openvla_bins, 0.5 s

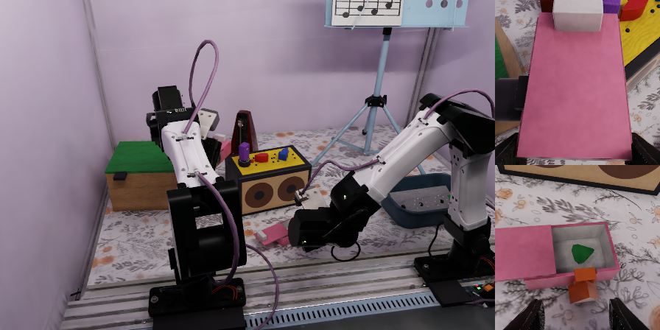R 138 153 930, -26 11 96, 91 -31 29, 34. L -97 -18 917, 26 18 95, 93 20 -30, 52. Camera 688, 1 -85 -52

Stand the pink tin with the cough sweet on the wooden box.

81 140 121 132 111 115 92 78 115 148 129 87 103 127
